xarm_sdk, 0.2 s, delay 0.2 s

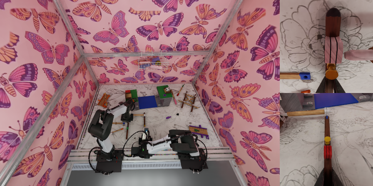R 150 39 33, 87 0 -50, -4 -100 -6, 12. L 258 181 25, -3 -3 -100, -4 -100 3, 12. Camera -121 73 886, 64 0 -77, -2 -100 -1
right.set_servo_cartesian([149.6, 38.5, 32.6, -172.7, -60.0, -8.4])
right.set_gripper_position(115)
left.set_servo_cartesian([257.9, 181.4, 24.8, 178.3, 1.7, -2.6])
left.set_gripper_position(115)

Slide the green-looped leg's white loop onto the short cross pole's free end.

right.set_servo_cartesian([150.6, 34.7, 29.8, -175.3, -60.1, -6.1])
right.set_gripper_position(0)
left.set_servo_cartesian([258.3, 176.9, 23.8, 178.3, 2.1, -2.6])
left.set_gripper_position(0)
